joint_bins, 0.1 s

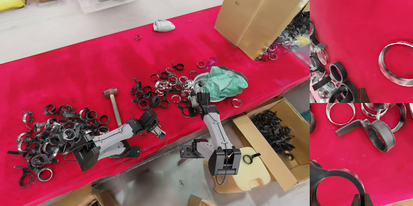R joints 2 58 42 -48 -3 -10, 242 -212 122, 45 7 -89, 21 -98 3, 8. L joints -52 56 27 -22 -1 89, 171 22 87, 41 -48 -78, -50 60 -63, 0. Camera -173 36 978, 48 0 -88, -1 -100 0

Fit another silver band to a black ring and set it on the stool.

114 126 126 127 125 123 0 128 127 128 127 128 128 0
